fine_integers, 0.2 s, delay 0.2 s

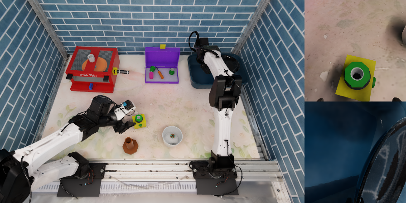R 547 -395 107, 27 -68 -68, 27 -63 73, 4. L 218 88 115, 35 -68 -64, -89 -46 0, 67. Camera -118 -8 833, 51 -1 -86, -1 -100 1
54652,-39518,10655,22824,4624,1748,439,21772,8844,11497,21454,-12958,9962,6692

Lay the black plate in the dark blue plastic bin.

55430,-41298,11444,22533,4344,1816,0,21781,8853,11486,21454,-12961,9962,6786
